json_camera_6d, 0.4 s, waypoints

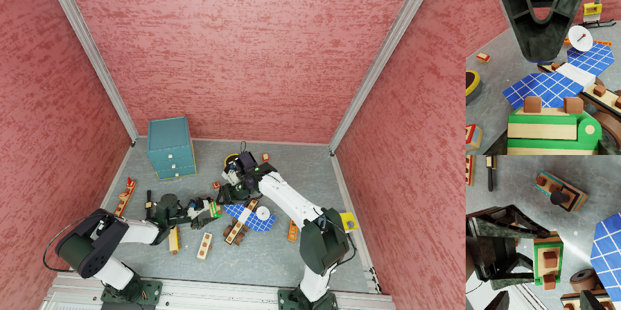R -32 180 796, -61 54 58, 74 14 66, 63. L -80 223 833, 92 -6 39, 26 84 -48, 63. Camera 896, 1 -64 -77
{"right": {"position": [-0.032, 0.180, 0.796], "rotation": [-0.278, -0.831, 0.481, 0.739, 0.135, 0.660], "gripper": 0.063}, "left": {"position": [-0.080, 0.223, 0.833], "rotation": [0.298, -0.543, -0.785, 0.257, 0.838, -0.482], "gripper": 0.063}}

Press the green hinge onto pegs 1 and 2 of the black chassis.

{"right": {"position": [-0.032, 0.180, 0.796], "rotation": [-0.280, -0.830, 0.483, 0.742, 0.133, 0.658], "gripper": 0.061}, "left": {"position": [-0.067, 0.207, 0.822], "rotation": [0.206, -0.403, -0.892, 0.161, 0.913, -0.375], "gripper": 0.022}}
